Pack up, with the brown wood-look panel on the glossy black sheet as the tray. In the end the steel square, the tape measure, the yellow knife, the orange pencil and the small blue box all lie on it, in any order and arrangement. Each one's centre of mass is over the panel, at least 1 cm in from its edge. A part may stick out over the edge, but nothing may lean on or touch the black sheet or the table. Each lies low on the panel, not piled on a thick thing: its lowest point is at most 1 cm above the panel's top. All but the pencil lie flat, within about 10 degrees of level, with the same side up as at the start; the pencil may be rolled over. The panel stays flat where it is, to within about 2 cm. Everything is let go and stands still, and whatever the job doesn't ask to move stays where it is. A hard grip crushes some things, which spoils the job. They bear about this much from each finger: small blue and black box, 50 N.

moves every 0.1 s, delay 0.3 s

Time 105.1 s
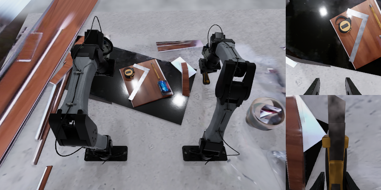C561 R578700395498599516600501505031 L455661368506591540599499488041

R467485490504508498490
R467485491504508498490
R467485491504508498490
R467486491504508498490
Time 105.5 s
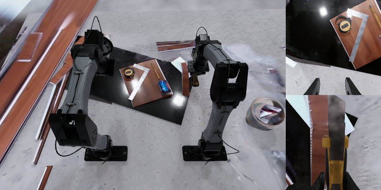C561 R564700392499599515600500502031 L455661368506591540599499488041

R468486490504507498490
R468487489503508498490
R468486489503508497490
R468486490503508498490
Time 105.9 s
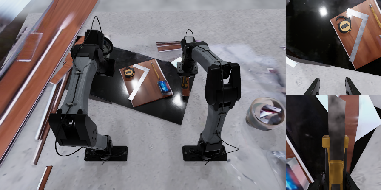C561 R549700389500599515600500499031 L455661368506591540599499488041

R467486493504508498490
R467486496505508498490
R466486499505508498490
R466489500504508499490
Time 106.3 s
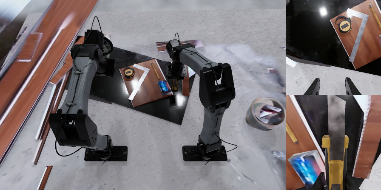C561 R536700383501599512600499495031 L455661368506591540599499488041

R466493499503508498490
R466495499503507498490
R465495499504507498490
R466498500504507499490
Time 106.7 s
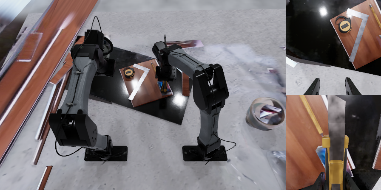C561 R523698380502599513600499492031 L455661368506591540599499488041

R468502500504507499490
R481501502504507499490
R488506504503506498490
R493508508504506499490
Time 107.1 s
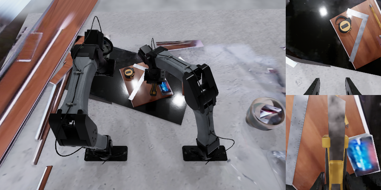C561 R509700377503599512599499489031 L455661368506591540599499488041

R493510509504505499490
R495507507504503498490
R499506506504502498490
R501505507505501498490
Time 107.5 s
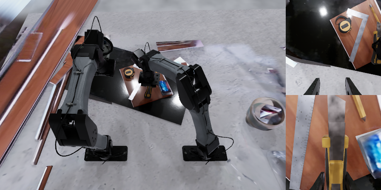C561 R503705376503599511599499484031 L455661368506591540599499488041

R504504506504501498490
R507507503502501497490
R508510502502501496490
R508509501502501496490
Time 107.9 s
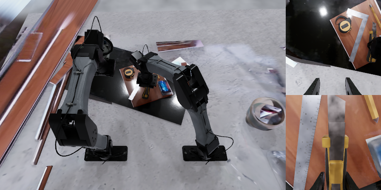C561 R501707377502599513598500483031 L455661368506591540599499488041

R509509501501501496490
R508508502502501496490
R508507502502501497490
R508505501502501497490
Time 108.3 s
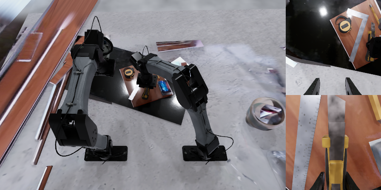C561 R501709377502599513598500482031 L455661368506591540599499488041

R508503501501501496490
R508502502502501497490
R508501502502501497490
R508500502502501497490
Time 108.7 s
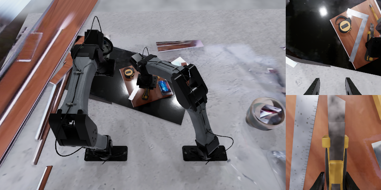C561 R501711378502599513598500482031 L455661368506591540599499488041

R507500502502501497490
R507500501502501497490
R506500501
R506500500
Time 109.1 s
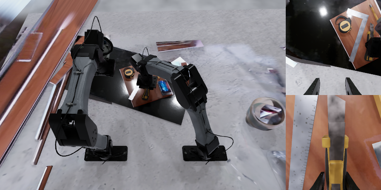C561 R501711378502599513598500482031 L455661368506591540599499488041

R505500500
R505500500
R505500500
R505500501
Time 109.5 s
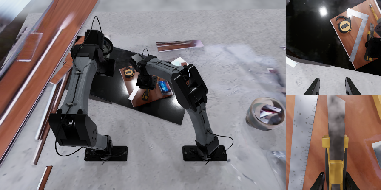C561 R501711377503599514598500482031 L455661368506591540599499488041

R505500500
R505499501500500498521
R505499501500499498521
R500486503502499502513
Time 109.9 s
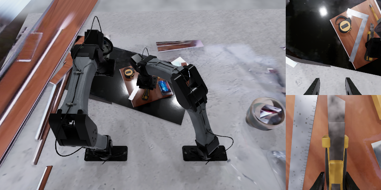C561 R501711377503599515598500482031 L455661368506591540599499488041

R494474504504499506500
R497453502506498507500
R501434500509498508500
R512437497508497507500
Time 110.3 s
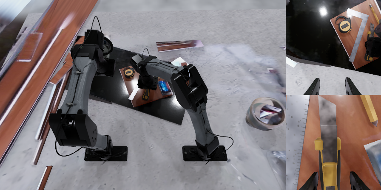C561 R503712378507598516598496481050 L455661368506591540599499488041

R521450495507496505500
R518473494503496502500
R521483491501496501500
R523484489501495501500
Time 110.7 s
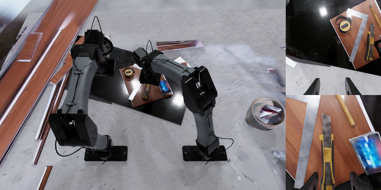C561 R507696378503597524598501482050 L455661368506591540599499488041

R517483492502496502500
R515479495503496503500
R514483494502495502500
R515485494502496502500
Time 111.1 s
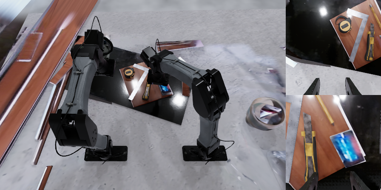C561 R517693374507597523598497483050 L455661368506591540599499488041

R511485496502496503500
R507486496502496503500
R505487497502496503500
R504488497502497504500
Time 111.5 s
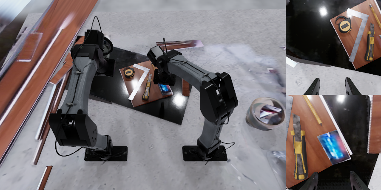C561 R524690372508596525599496484050 L455661368506591540599499488041

R503488498502497504500
R502488498502497504500
R501488499502497504500
R502489498502497504500
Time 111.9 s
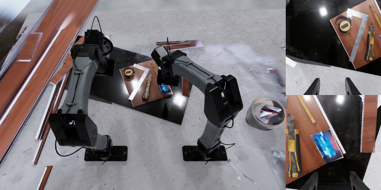C561 R528689371509596526599495485050 L455661368506591540599499488041

R500489499502497504500
R497490500502497504500
R494491501501497504500
R494492501501498505500
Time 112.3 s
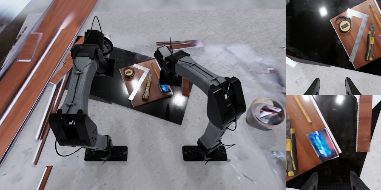C561 R530688370509596526599494486050 L455661368506591540599499488041

R494491501501498505500
R494491501501498505500
R493492501501498505500
R493493501501499504500
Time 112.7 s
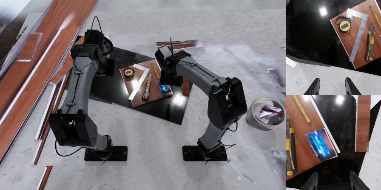C561 R531687370509596527599494487050 L455661368506591540599499488041

R494495501501499503500
R496496502
R497496502
R498496503
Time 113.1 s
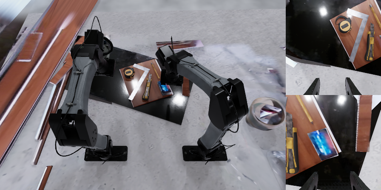C561 R530686370507596527599496488050 L455661368506591540599499488041

R498497503
R499498502
hold
hold
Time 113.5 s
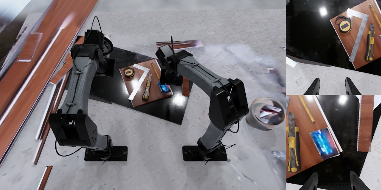C561 R530686370505596527599498488050 L455661368506591540599499488041

hold
hold
hold
hold
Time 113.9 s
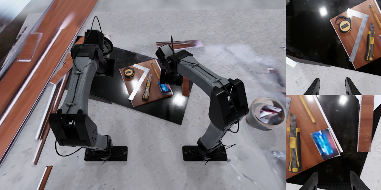C561 R530686370505596527599498488050 L455661368506591540599499488041

hold
hold
hold
hold
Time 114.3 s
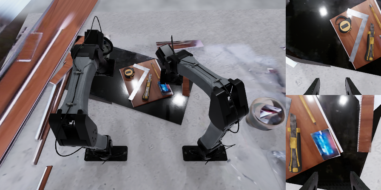C561 R530686370505596527599498488050 L455661368506591540599499488041

hold
hold
hold
hold
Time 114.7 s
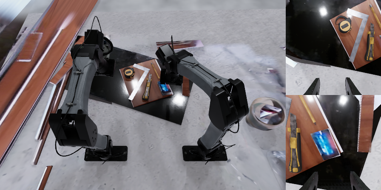C561 R530686370505596528599498488050 L455661368506591540599499488041

done
